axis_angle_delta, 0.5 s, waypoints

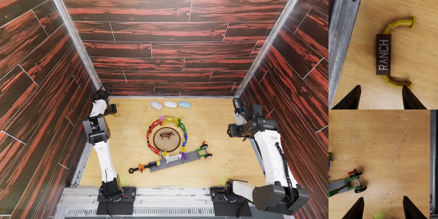R 265 -333 236, 39 -1 -92, -1 -100 0, 60. L 538 464 50, 36 9 -93, 29 -96 2, 58. Camera -114 51 911, 62 0 -78, 0 -100 0

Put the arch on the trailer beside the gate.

right position: 0.0 0.0 0.0; gripper: 6.0
left position: 0.9 0.2 0.3; rotation: 0.00 -1.00 -0.01 2.0; gripper: 5.8
